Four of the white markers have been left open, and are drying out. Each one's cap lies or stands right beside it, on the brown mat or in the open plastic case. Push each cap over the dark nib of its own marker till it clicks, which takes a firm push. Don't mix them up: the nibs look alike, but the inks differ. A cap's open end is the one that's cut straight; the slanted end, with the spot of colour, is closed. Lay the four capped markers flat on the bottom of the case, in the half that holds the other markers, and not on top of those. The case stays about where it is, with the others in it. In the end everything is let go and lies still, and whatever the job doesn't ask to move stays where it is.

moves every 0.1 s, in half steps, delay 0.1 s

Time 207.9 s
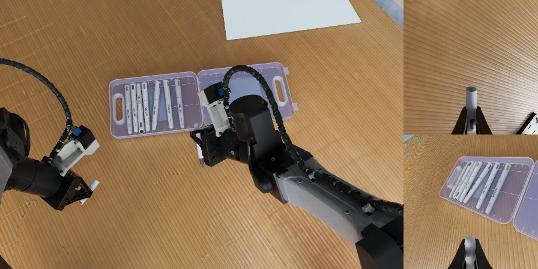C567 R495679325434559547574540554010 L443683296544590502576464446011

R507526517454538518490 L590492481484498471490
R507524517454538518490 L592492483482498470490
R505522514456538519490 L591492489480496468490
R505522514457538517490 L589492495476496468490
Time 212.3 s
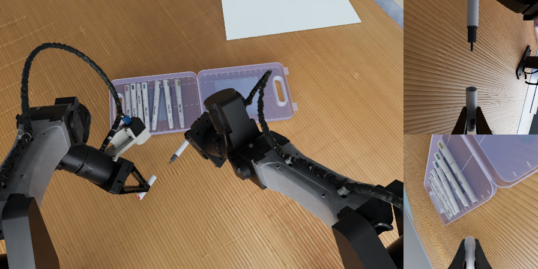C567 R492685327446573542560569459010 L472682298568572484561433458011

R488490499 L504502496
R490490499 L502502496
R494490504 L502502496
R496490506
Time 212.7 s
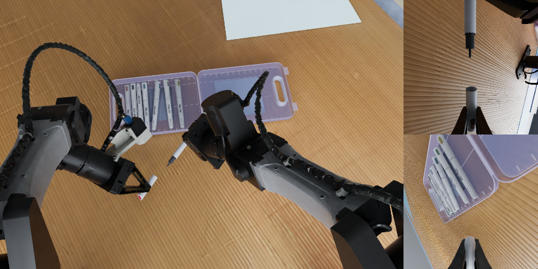C567 R491685326445573541560568459010 L472682298568572484561433458011

R496490506
R496490506
R498490506
R496490506
R496490506
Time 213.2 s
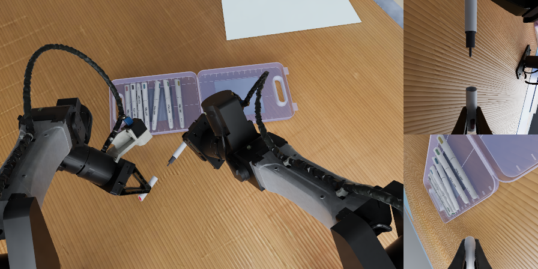C567 R491685326445573541560569459010 L473682297568571484561432458011

R498492506
R496492506 L500496502
R498492506 L500496500
R498492506 L500496500
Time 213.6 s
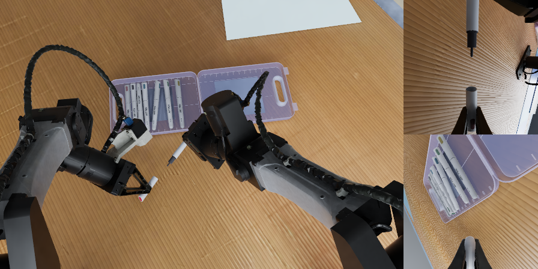C567 R491685326445573541560569459010 L473683297568572484561433459011

R498490506 L500496500
R496492506 L500496500
R496492506 L500496500
R498492506 L500496500
R496490506
R496490506
R496490506
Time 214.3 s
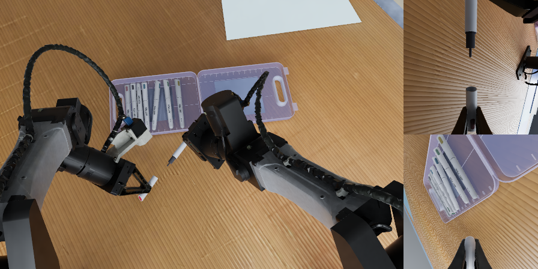C567 R491685326445573541560569459010 L473682297568572484561433458011

R498492506
R498492506
R496490506
R496492506
R498492506
R498492506
R498492506
R498492506
R498492506
R498492504
R498494504
R498496502
hold
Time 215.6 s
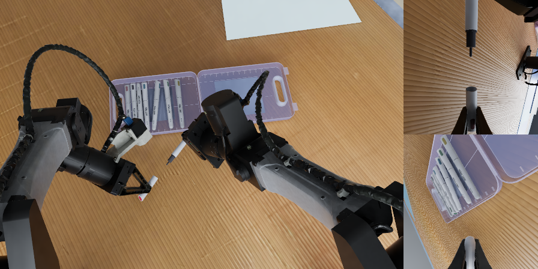C567 R491684326445572542560569460010 L473682297568572484561433458011

hold
L500502500
hold
hold
L500504500
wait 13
R496500498500498500490
R492498495
R489500493500496500490
R487498491
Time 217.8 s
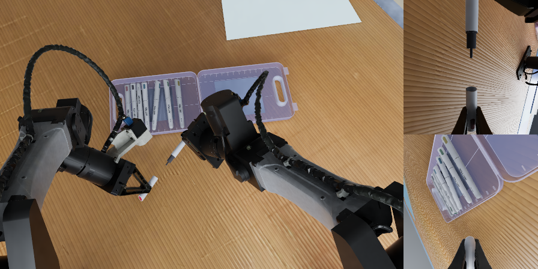C567 R490684326444572542560570460010 L473682297568572485561433458011

R487500491500494500490
R487500489
R487500491
R487500489500494500490
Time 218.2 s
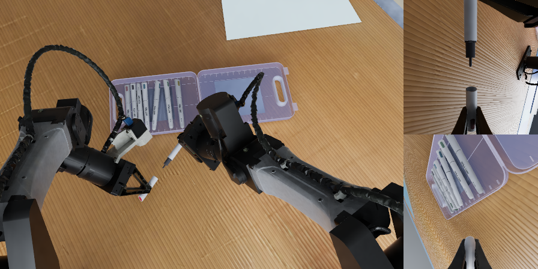C567 R488684325443572541560570462010 L473683297568572484561433458011

R491500489
R494502494
hold
hold
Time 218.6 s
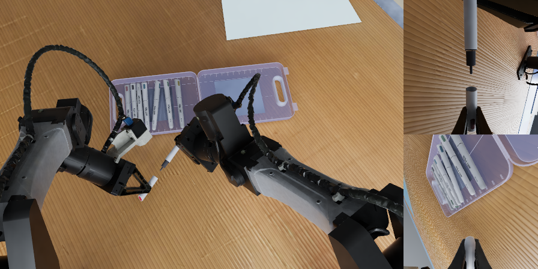C567 R487684323443571540561570463010 L473683297568572485561433458011

R496502496 L504498504
R495502492 L509498511
R491502487 L515498519
R491502485 L518498526
R491502483 L520498528
R491502481 L522498528
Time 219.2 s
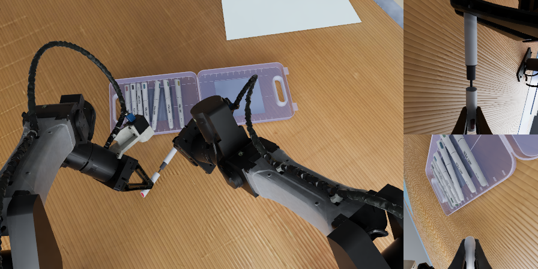C567 R486684323443572540561570463010 L474683299568572485561433458011

R486502473 L524496530
R475500460 L527496536
R469500455 L529496538
R458500445 L532494547
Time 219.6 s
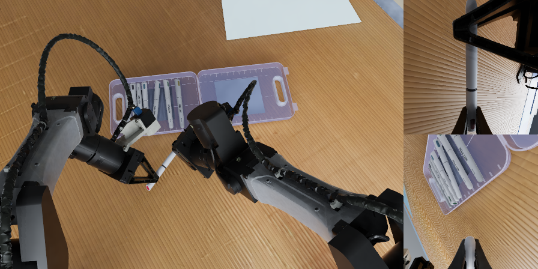C567 R486685321446573542561569460010 L476683303567572483561433458011

R452498444500488504491 L527494544502494498490
R450494446500482506491 L523494540506492498490
R448492446497476508491 L521492540508492497490
R448492448497476508491 L521492542508490497490
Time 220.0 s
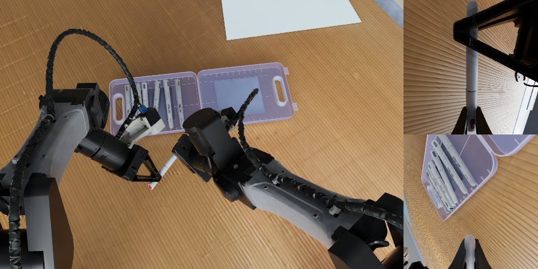C567 R487686321451574547560567457010 L477683303566572478561432459011

R455490458497474510491 L516492531508490495490
R463492467497474510491 L510494525508490495490
R466492473497474510491 L507494519508490495490
R468490477497474510491 L505494514508490495490
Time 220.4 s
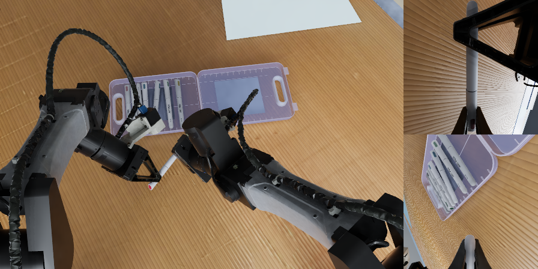C567 R487686320451574547560567457010 L477683303566572478561432459011

R468490479497474510491 L503492514510492497490
R471488486499478510491 L499492514512494499490
R475488492499480510491 L495492514512496499490
R478488496499480510491 L491492509514496501490
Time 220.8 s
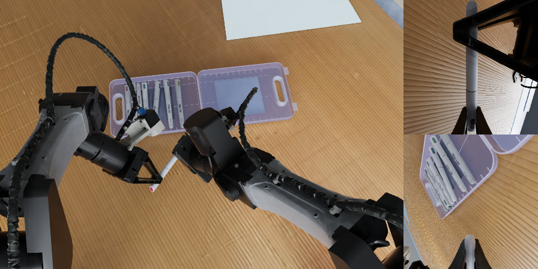C567 R487686320450574545562567458010 L478683302568570479561430462011

R482488503499482510491 L489492507514498501490
R482488505499484510491 L490494505514500503490
R482488505499486510491 L489494509516502503490
R482490503497486508491 L489496509516504503490
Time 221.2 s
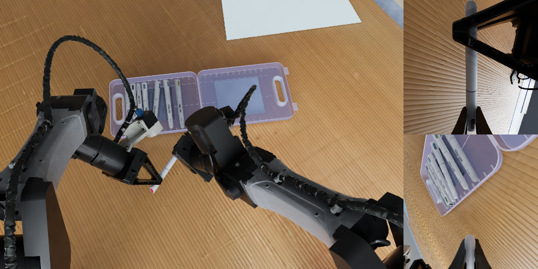C567 R487685320448573543562568461010 L478683301570569480561429464011

R484492503497488508491 L489498509516504505490
R484492501497488508491 L489498509516504505490
R484494501497490508491 L489498507516506505490
R484494501497490508491 L487500509515506507490
